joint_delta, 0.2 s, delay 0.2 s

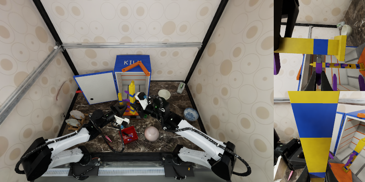R joints 46 59 51 -3 -11 -4, 236 -17 336, 53 83 -18, 84 -54 0, 22. L joints -43 63 25 39 9 88, 257 37 267, 62 -78 1, -2 -4 -100, 9. Camera -145 -36 907, 64 0 -77, -1 -100 0

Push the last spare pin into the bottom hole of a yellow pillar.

R500500500500500500478 L475503504495470504491
